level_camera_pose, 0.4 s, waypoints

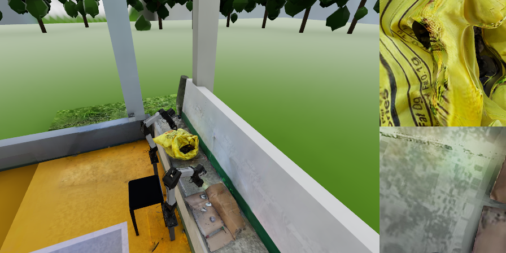R 82 1350 1071, 23 94 23, 67 2 -75, 58. L -157 1108 1627, 47 87 16, 31 1 -95, 95. Camera 1433, 0 56 83, 100 0 0
R520837518523594523567502425058 L461777657547587516531501405095

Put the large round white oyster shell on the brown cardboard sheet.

R515839494524593529570504428054
